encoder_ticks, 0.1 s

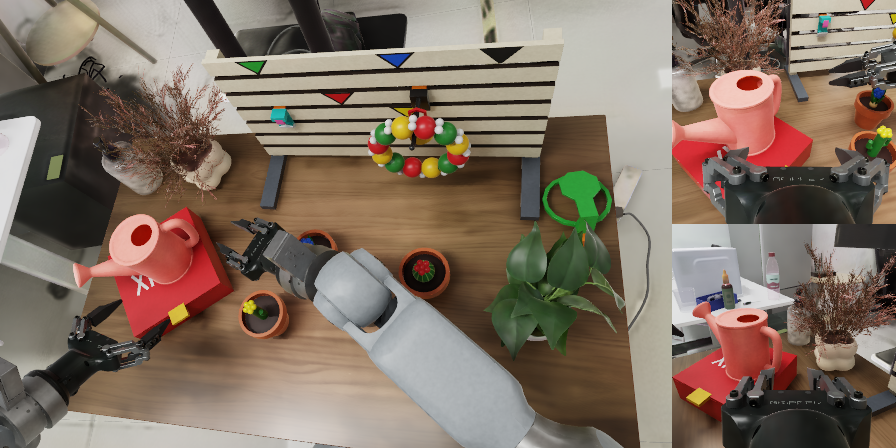R joints -49 75 -22 101 19 -31 -14, 426 219 159, 39 85 -35, 90 -43 -3, 40. L joints 129 -72 -73 -136 -28 31 30, 294 340 159, 77 -21 -60, -26 -97 1, 102. Camera 162 -186 857, 36 28 -89, 11 -96 -26
1491,2898,1801,3202,2267,1697,1886,40,3521,1234,1217,499,1733,2403,2393,102

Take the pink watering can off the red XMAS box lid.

1507,2920,1783,3173,2257,1697,1886,40,3521,1234,1217,499,1733,2403,2393,102
